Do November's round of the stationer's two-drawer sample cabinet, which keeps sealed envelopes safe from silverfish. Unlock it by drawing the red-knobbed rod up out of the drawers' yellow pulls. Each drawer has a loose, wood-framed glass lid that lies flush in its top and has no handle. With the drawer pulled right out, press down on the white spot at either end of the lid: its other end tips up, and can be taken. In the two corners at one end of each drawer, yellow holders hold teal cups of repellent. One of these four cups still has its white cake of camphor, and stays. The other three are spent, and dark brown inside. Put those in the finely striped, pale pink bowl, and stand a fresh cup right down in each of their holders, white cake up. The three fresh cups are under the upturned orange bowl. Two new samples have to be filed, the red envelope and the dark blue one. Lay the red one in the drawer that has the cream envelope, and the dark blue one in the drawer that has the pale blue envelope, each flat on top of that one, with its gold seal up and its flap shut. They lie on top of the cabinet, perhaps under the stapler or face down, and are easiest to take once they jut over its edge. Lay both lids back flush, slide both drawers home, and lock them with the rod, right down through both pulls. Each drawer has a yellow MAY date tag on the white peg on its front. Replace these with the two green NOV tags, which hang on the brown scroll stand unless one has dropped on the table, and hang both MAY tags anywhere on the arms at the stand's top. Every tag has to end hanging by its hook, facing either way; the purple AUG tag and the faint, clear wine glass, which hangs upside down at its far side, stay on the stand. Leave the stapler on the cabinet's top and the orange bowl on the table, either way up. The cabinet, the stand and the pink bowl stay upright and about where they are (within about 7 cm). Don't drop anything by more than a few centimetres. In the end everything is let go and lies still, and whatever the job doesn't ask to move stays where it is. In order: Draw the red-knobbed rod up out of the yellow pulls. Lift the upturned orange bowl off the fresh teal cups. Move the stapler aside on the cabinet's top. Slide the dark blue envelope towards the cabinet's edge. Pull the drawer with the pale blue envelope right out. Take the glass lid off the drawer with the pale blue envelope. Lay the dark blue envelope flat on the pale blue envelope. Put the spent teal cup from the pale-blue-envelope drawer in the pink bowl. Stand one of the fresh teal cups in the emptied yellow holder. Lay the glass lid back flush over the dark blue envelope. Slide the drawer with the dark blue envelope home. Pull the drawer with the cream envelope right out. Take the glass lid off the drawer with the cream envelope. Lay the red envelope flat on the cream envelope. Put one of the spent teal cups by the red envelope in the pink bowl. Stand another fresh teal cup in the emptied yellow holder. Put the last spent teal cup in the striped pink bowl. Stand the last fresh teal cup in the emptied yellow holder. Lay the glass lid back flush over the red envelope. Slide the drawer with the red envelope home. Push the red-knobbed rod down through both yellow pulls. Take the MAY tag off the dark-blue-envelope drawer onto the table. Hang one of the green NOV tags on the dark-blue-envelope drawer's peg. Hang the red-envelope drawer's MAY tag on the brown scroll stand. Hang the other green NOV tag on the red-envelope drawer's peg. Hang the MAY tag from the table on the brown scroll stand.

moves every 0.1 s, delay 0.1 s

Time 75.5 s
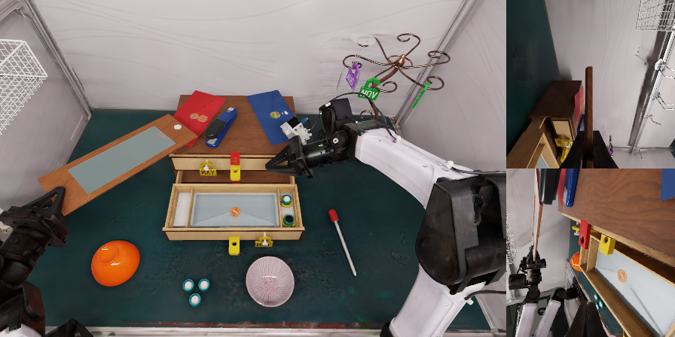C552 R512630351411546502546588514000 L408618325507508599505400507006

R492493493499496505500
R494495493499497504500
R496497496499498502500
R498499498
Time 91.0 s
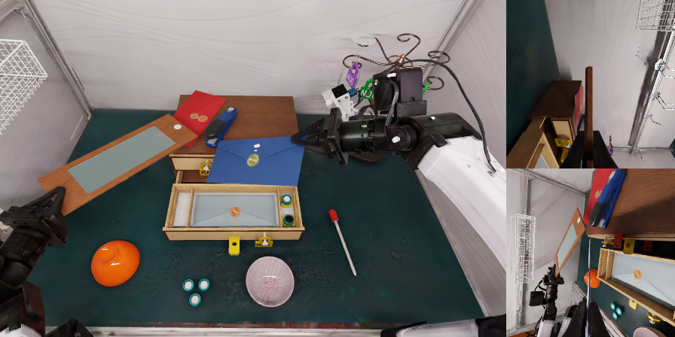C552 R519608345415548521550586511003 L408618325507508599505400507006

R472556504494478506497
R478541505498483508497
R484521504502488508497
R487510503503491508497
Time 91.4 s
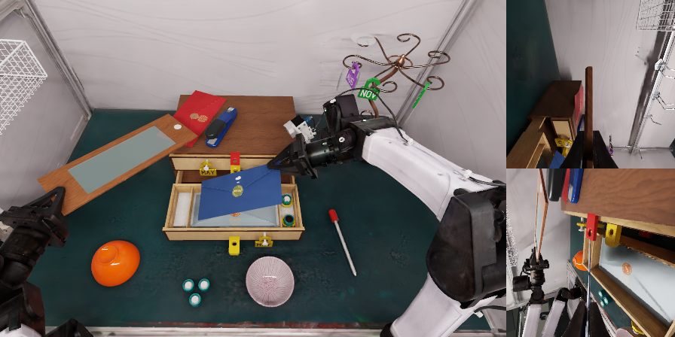C552 R512629349412547502547588510003 L408618325507508599505400507006

R491498499503494507497
R493493497502495506497
R495491495501496505497
R496493495500496504497
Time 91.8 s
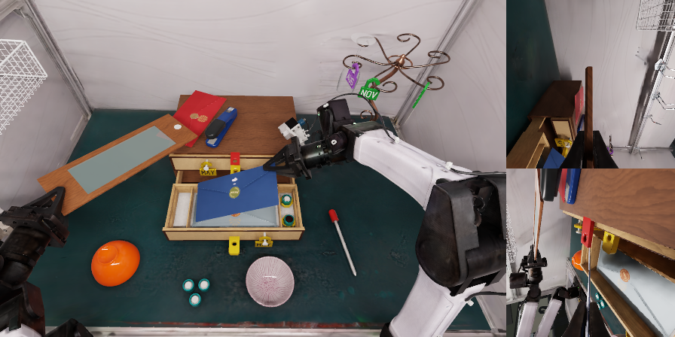C552 R511630350411545501545588514003 L408618325507508599505400507006

R496494494499497504497
R496495494499497504497
R497497494498497503497
R498498496
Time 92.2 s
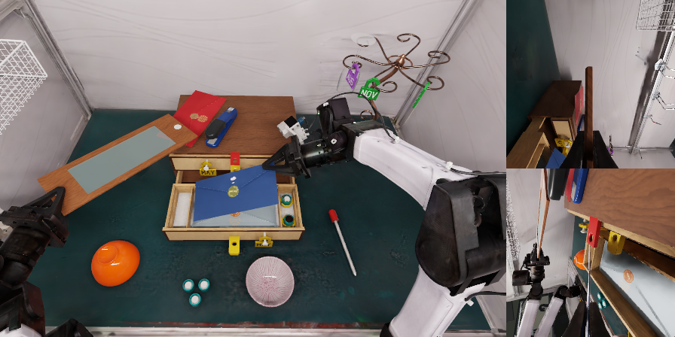C552 R510628349410543499542589515003 L408618325507508599505400507006

R500500497
hold
hold
hold
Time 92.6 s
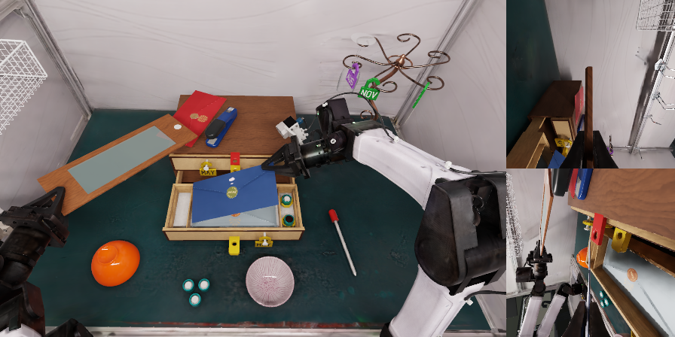C552 R509628348409541497541590515003 L408618325507508599505400507006

hold
hold
hold
hold
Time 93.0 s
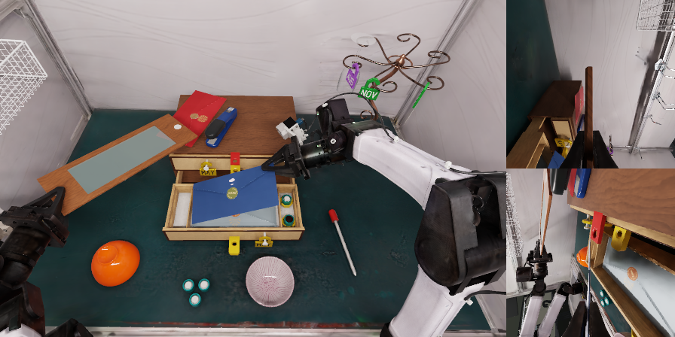C552 R510628348409542497541590514003 L408618325507508599505400507006

R497506504502501498497
R494512507504500497497
R491518507505500496497
R490522508505500495497
R493520507505501496497
R496518506504501497497
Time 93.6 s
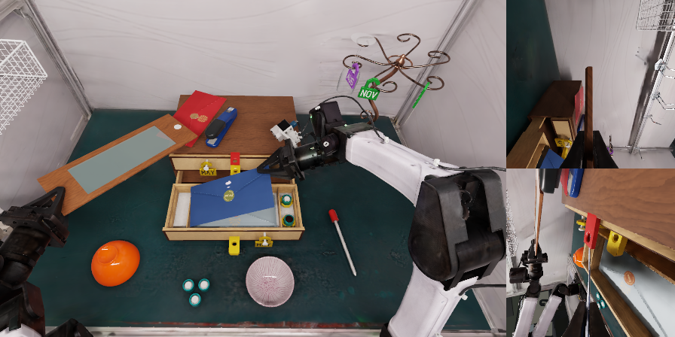C552 R506633349410543496542589517003 L408618325507508599505400507006

R498518504503502497497
R499518502501502497497
R499518502501502497497
R498517502501502496497
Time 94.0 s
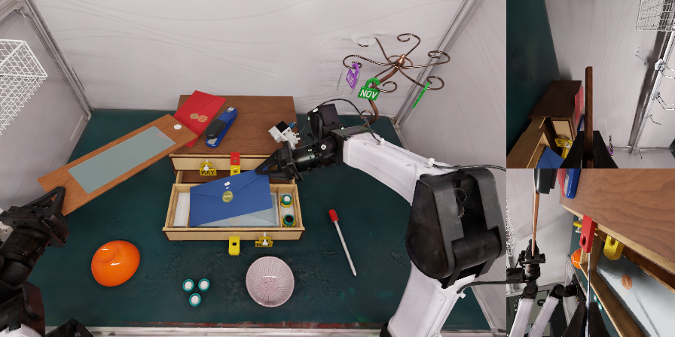C552 R506634349409542496541589518003 L408618325507508599505400507006

R499521501500502490540
R500526499500503483540
R500526497500503478540
R502519498501503477540
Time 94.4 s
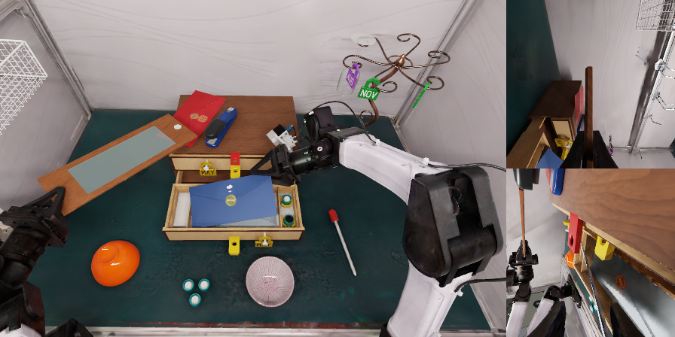C552 R505639348414551496550585517048 L408618325507508599505400507006

R501513499502502477537
R501513499502501478518
R506514498501501481500
R511513497501501484500
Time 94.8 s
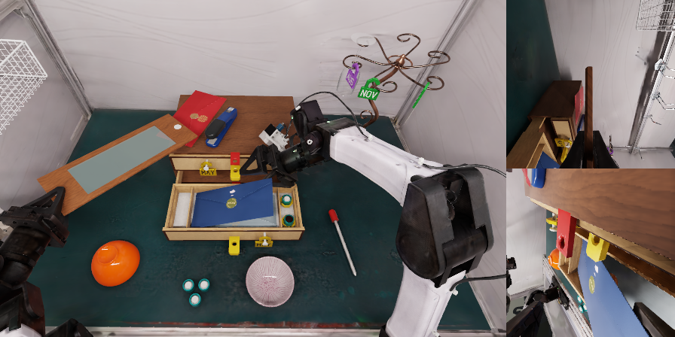C552 R503639348424565497563575520085 L407618325507508599505400507006

R519512499500501489500
R522509501500501492500
R525506501500501494500
R527505501500502495500
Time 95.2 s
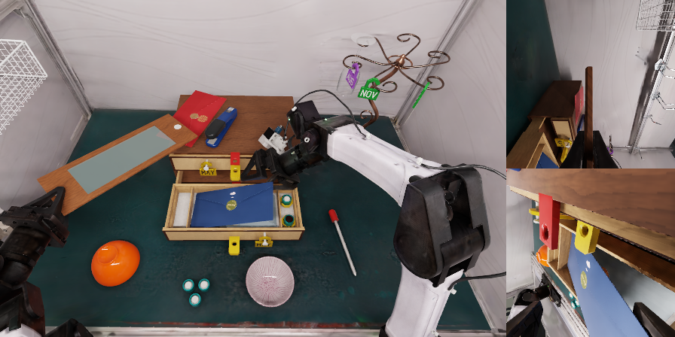C552 R506641346428570495568571520085 L407618325507508599505400507006

R529500501499502495500
R530496498499502496500
R530485499502500495500
R529473502507497495500
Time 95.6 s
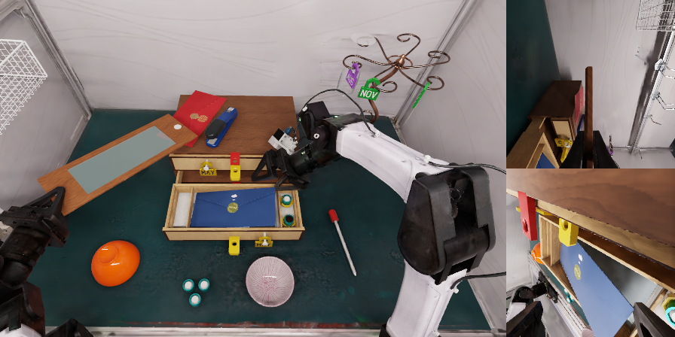C552 R513642347430571494570570518085 L407618325507508599505400507006

R531473495517489490492
R535481485524481484492
R536496474528473478484
R537507472529468475484
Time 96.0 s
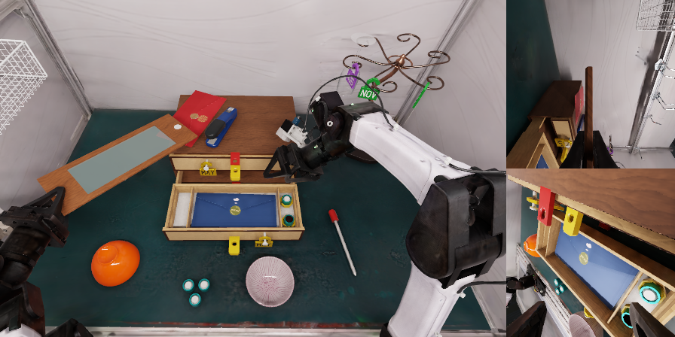C552 R520635346437578499571558541072 L407618325507508599505400507006

R534516477528464472484
R529520482528461471484
R523519491527458470484
R521517497525457470484
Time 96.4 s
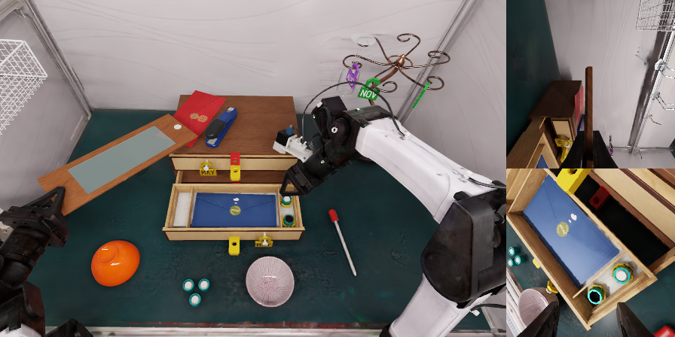C552 R527641340457590501558527577047 L407618325507508599505400507006

R517514508523457470490
R513514515521457470500
R508514521517462473500
R505515522513467475500
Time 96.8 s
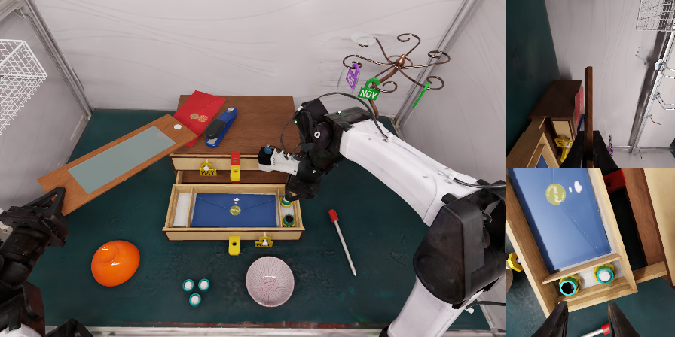C552 R527644343478597507522498597037 L407618325507508599505400507006

R506512518509477480500
R507507514506484485500
R509504506504491489500
R509501503502496492500
